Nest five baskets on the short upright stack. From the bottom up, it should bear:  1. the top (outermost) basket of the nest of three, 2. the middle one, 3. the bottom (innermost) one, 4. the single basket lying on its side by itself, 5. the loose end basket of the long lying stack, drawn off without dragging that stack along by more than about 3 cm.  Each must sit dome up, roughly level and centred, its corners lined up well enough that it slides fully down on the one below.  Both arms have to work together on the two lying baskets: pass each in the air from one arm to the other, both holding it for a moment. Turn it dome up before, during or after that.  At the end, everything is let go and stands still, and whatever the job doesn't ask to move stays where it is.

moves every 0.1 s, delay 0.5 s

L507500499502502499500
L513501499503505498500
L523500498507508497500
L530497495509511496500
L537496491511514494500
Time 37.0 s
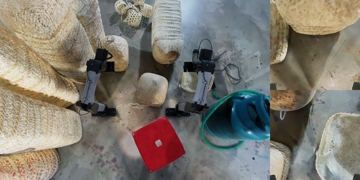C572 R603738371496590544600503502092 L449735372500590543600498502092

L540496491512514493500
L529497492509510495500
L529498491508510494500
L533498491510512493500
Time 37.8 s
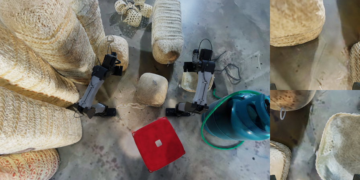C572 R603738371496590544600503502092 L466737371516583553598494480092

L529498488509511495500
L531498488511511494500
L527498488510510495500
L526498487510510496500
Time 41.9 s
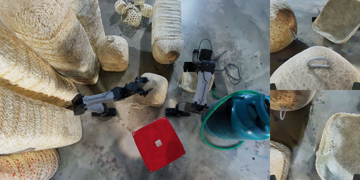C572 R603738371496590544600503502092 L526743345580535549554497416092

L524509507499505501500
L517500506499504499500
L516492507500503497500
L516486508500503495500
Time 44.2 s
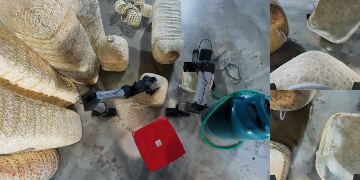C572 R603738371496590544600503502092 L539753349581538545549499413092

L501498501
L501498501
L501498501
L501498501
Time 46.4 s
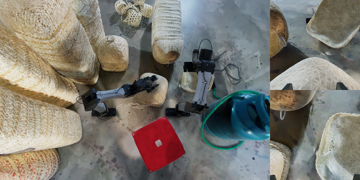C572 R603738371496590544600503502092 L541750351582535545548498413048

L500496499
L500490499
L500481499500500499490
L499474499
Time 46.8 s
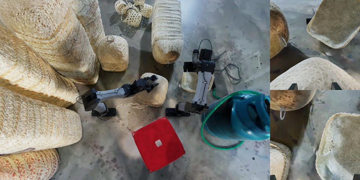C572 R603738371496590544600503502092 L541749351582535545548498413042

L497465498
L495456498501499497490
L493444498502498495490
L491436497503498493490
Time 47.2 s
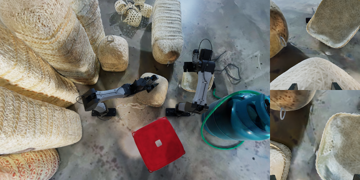C572 R603738371496590544600503502092 L541748351582536544548498412042

L488429498503496492490
L485426499503494492490
L479425505503490491490
L474424509502486490490
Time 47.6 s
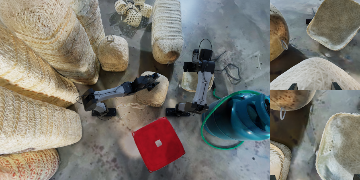C572 R603738371496590544600503502092 L542741351581538544548498412042

L467429515502481490490
L463433521502478489490
L460444527502475490490
L458453532502472491490
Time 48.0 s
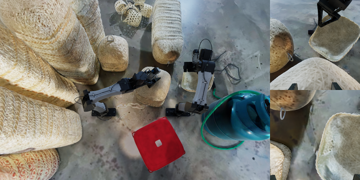C572 R603738371496590544600503502092 L540724351582534545549498413042

L458463534501471492490
L458470535501470493490
L458475534500470494490
L457475533500470494490
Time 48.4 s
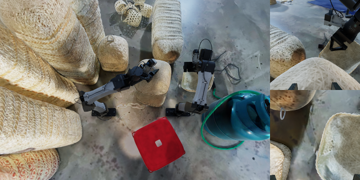C572 R603738371496590544600503502092 L532698355577524559562495422042

L455476531501470493490
L454477530501471493490
L454480527501471493490
L456482525501472493490
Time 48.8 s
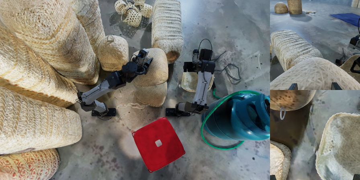C572 R603738371496590544600503502092 L520683364561515578579490440042

L467491517500479495490
L466492517500478496490
L464491518500477495490
L470493514500481496490
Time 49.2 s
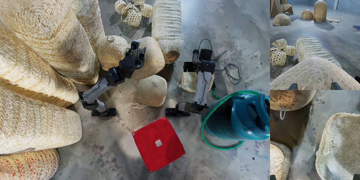C572 R603738371496590544600503502092 L508674373539509592592485463042

L468495514500480496490
L464494515500478495490
L457494519500474495490
L455496520501472495490
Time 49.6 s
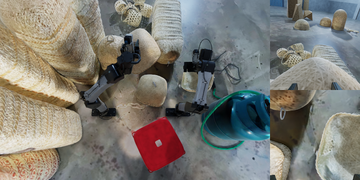C572 R603738371496590544600503502092 L498668379519505598596480483042

L456502522500472495490
L457507523499473496490
L468508516499479497490
L472513518498482499490
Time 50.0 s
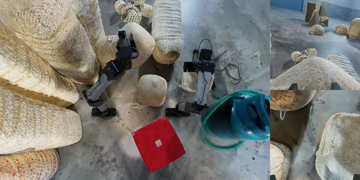C572 R603738371496590544600503502092 L488664384499503600597475502042

L473516520497483499490
L473518522497483500490
L479520521497486500490
L484520518496489500490
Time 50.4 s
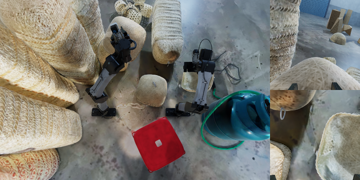C572 R603738371496590544600503502092 L476663392473503596592471527042

L487519515496491500490
L490517514497492500490
L493511508499494500490
L493509505499495500490
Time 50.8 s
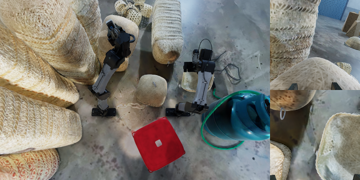C572 R603738371496590544600503502092 L467667399458505590586471542042

L494510504498495501490
L494513506497495501490
L495515507496495502490
L496516508496496502490
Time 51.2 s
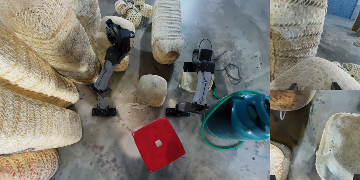C572 R603738371496590544600503502092 L464672404451508587583473549042

L497514507497496502490
L497512506497496502490
L498511504497497501490
L499510503497497501490
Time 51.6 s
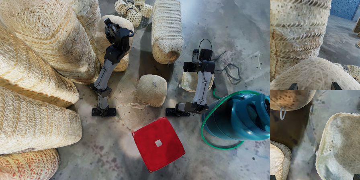C572 R603738371496590544600503502092 L462672406449508586581472551042

L500508502
L499505500
L498504499
L498504499
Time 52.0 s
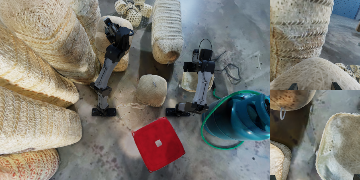C572 R603738371496590544600503502092 L461674407447509585581474553042

L498504499
L498504499
L498504499
L498504499
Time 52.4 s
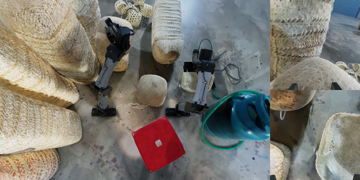C572 R603738371496590544600503502092 L461676408447510584581475554042

L498504499
L498504499
L498504499
L498503499
L499503499
L499502500
L500502500
L500502501
L500502501
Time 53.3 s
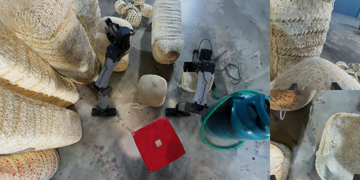C572 R603738371496590544600503502092 L461676408447511584580475554042

L500502500
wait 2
L500502501
L500502501
L500502501
L497509507498499501490
L495517514496497502490
L492528522493497502490
L493534527492497502490
L497533526492499502490
L501537526491501501490
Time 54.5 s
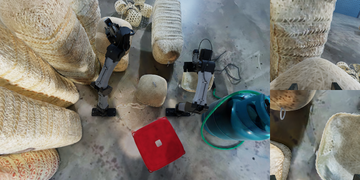C572 R603738371496590544600503502092 L461676408446511583580475555042

L501540526490501501490
L500537523491501500490
L501542524490501501490
L501545524489501500490
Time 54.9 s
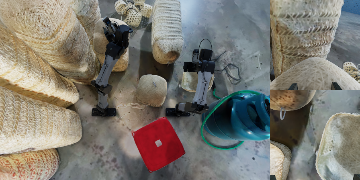C572 R603738371496590544600503502092 L456682413440513579576479561042

L502536518491502500490
L501537517492501500490
L501538516492501500490
L500539515492500500490
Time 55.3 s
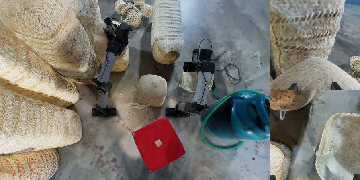C572 R603738371496590544600503502092 L454691420439519577575485564042

L499537513493500499490
L501530510495500499490
L502527508496500499490
L503524507497500500490
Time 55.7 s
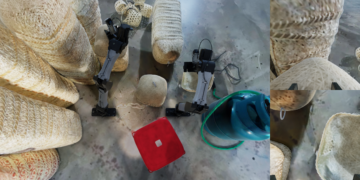C572 R603738371496590544600503502092 L454702425438525574575492565042

L502524506496500500490
L501518504497500500490
L501515503
L501516503497500500490
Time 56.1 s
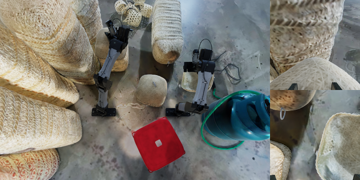C572 R603738371496590544600503502092 L452711428437530572574496567042

L501516502497500501490
L500515501496500501490
L500516501496500501490
L500516501496500501490
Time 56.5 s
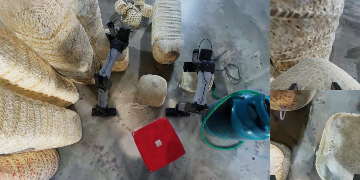C572 R603738371496590544600503502092 L453716429437531571574497567042

L500516501495500502490
L500514500495500502490
L500513500495501502490
L501512500495501503490
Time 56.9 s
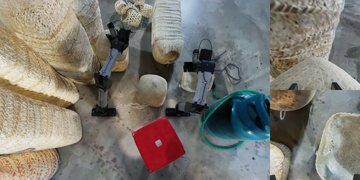C572 R603738371496590544600503502092 L453718430436531570573496568042

L501512500495501503490
L501511500495501503490
L501511500495501503490
L501511500495501503490
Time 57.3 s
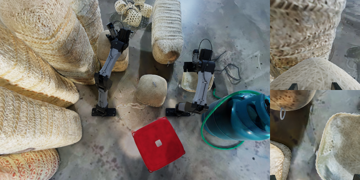C572 R603738371496590544600503502092 L453719430436532570573495569042

L501511500495501503490
L501511500495501503490
L501511500495501503490
L501509500495501503490
L501507500496501503490
L501506501496501503490
L500507500496501503490
L501506500496501503490
